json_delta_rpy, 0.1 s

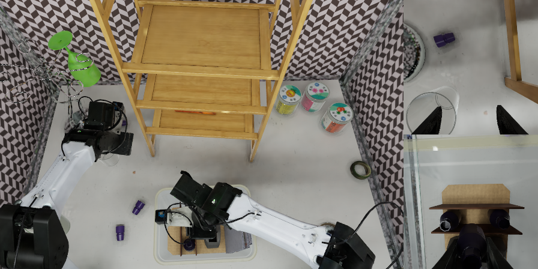R 173 26 109, -4 30 -95, 100 3 -4, 33. L 432 251 113, 44 -5 -90, -17 -99 -3, 64. Camera 15 -3 941, 47 0 -88, -2 -100 -1

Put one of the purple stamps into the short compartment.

{"right": {"position": {"x": 0.5, "y": -0.3, "z": 0.9}, "grip": 0.32}, "left": {"position": {"x": 11.9, "y": 2.1, "z": -6.0}, "rotation": {"roll": -0.1, "pitch": -0.2, "yaw": 2.3}}}
